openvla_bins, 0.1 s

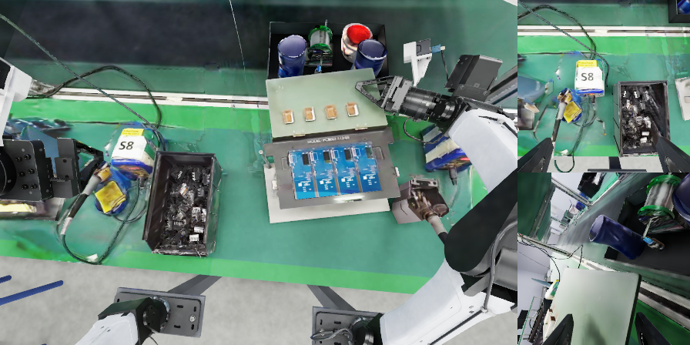R 237 -189 556, -81 -41 42, 50 -11 86, 58. L -273 -23 342, 7 -23 97, 100 6 -6, 95. Camera 626, -4 -25 -97

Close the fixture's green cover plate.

128 130 116 140 134 120 156 128 128 128 128 128 128 255
